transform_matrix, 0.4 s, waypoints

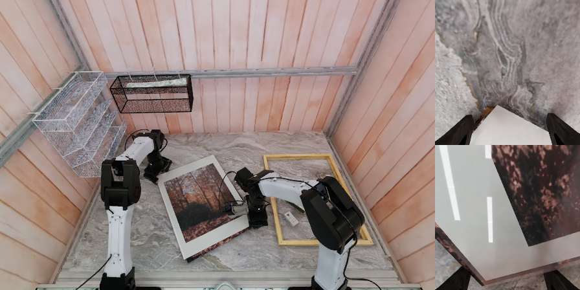R 267 -123 10, 0 -1 -100, 100 7 0, 75. L 471 288 10, 1 3 -100, 89 -45 0, 76. Camera -123 -7 828, 70 3 -72, 1 -100 -3
right matrix: -0.073 0.997 0.001 0.267 0.997 0.073 -0.009 -0.123 -0.009 0.000 -1.000 0.010; gripper: 0.075
left matrix: 0.447 0.894 0.013 0.471 0.894 -0.447 0.026 0.288 0.030 0.000 -1.000 0.010; gripper: 0.076

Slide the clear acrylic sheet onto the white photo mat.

right matrix: -0.069 0.998 0.011 0.267 0.997 0.068 0.038 -0.119 0.038 0.014 -0.999 0.004; gripper: 0.061
left matrix: 0.452 0.888 -0.086 0.442 0.889 -0.456 -0.032 0.274 -0.068 -0.061 -0.996 -0.005; gripper: 0.062
